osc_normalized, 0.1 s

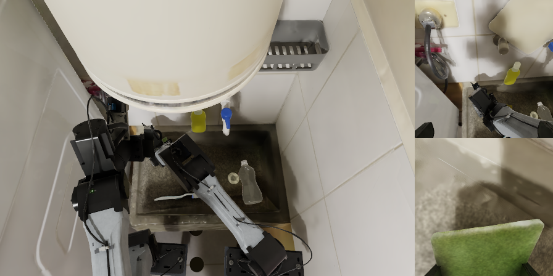R 427 204 -8, 47 13 -87, 48 -87 13, 64. L 273 201 478, 83 0 -56, 1 -100 1, 92. Camera -42 4 1097, 44 1 -90, 6 -100 1

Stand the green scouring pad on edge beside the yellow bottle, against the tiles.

[0.020, -0.021, 0.010, 0.003, -0.100, -0.029, -0.29, 0.000, 0.000, 0.000, 0.000, 0.000, 0.000, -1.00]
